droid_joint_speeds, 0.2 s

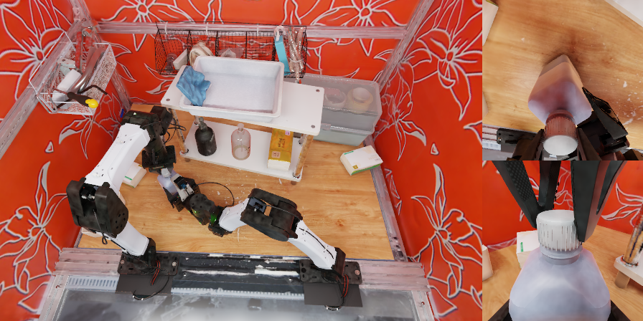R joints 71 135 74 60 23 1, 255 247 105, 67 75 -3, 75 -67 0, 64. L joints -11 91 87 -86 -1 -25, 268 261 176, -1 0 -100, 27 -96 -1, 30. Camera -173 -21 932, 55 3 -84, 5 -100 0

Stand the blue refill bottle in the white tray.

[0.00, 0.00, 0.00, 0.00, 0.00, 0.00, 0.76, -0.01, 0.00, 0.00, 0.00, -0.01, 1.30, 1.00]
